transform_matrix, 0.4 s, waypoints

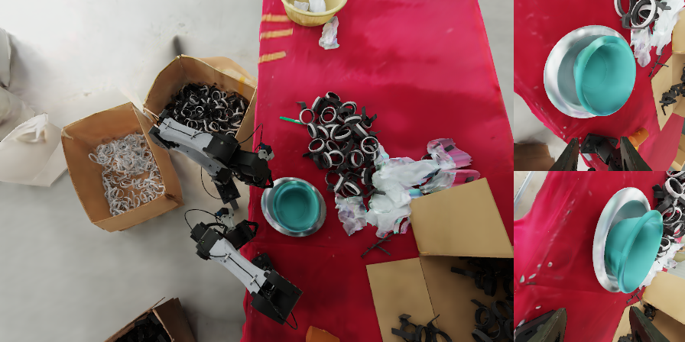R 17 -32 142, 68 11 -73, 72 10 69, 58. L 135 79 221, 42 -41 -81, 52 -63 58, 40. Camera 0 -114 1103, 13 27 -95, 90 -44 0
right matrix: -0.148 0.718 0.680 0.017 0.989 0.104 0.105 -0.032 0.005 0.688 -0.725 0.142; gripper: 0.058
left matrix: 0.746 0.517 0.419 0.135 0.663 -0.627 -0.408 0.079 0.052 0.583 -0.811 0.221; gripper: 0.040

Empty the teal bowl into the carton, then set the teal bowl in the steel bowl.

left matrix: 0.738 0.526 0.423 0.132 0.673 -0.628 -0.392 0.083 0.059 0.574 -0.817 0.231
